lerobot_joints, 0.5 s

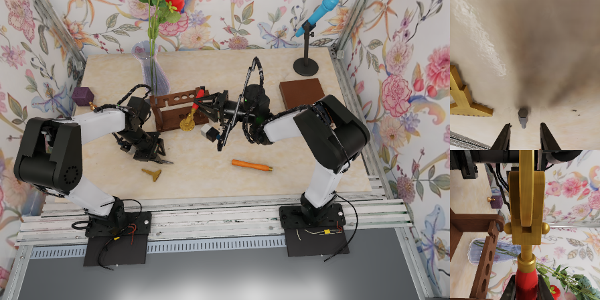R joints 33 100 40 58 -39 -90, 312 36 201, 30 95 -2, 1 2 100, 18. L joints -15 91 47 -46 20 -90, 221 185 30, -7 -33 -94, 97 -25 1, 30. Camera -191 -34 829, 47 -1 -88, -4 -100 -1
{"right_j1.pos": 33.3, "right_j2.pos": 99.7, "right_j3.pos": 40.4, "right_j4.pos": 57.8, "right_j5.pos": -38.7, "right_j6.pos": -90.2, "right_grip.pos": 20, "left_j1.pos": -15.5, "left_j2.pos": 91.4, "left_j3.pos": 47.5, "left_j4.pos": -46.0, "left_j5.pos": 20.0, "left_j6.pos": -90.4, "left_grip.pos": 33}

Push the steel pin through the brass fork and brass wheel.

{"right_j1.pos": 33.3, "right_j2.pos": 99.7, "right_j3.pos": 40.4, "right_j4.pos": 57.8, "right_j5.pos": -38.7, "right_j6.pos": -90.2, "right_grip.pos": 0, "left_j1.pos": -16.2, "left_j2.pos": 92.6, "left_j3.pos": 44.7, "left_j4.pos": -41.6, "left_j5.pos": 20.3, "left_j6.pos": -91.7, "left_grip.pos": 33}
